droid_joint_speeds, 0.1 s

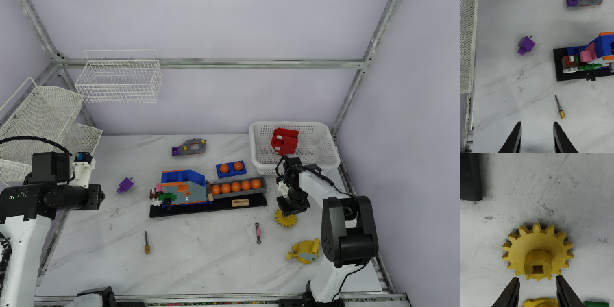R joints 5 101 68 -57 0 -10, 306 -277 46, -1 0 -100, 27 -96 0, 38. L joints 7 64 80 -74 4 5, 251 325 269, 52 0 -85, 0 -100 1, 31. Camera -120 -41 891, 65 -2 -76, -2 -100 1

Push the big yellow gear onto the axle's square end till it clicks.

[-0.02, 0.05, -0.05, 0.09, 0.00, -0.02, 0.58, 0.00, 0.00, 0.00, 0.00, 0.00, 0.00, 0.67]
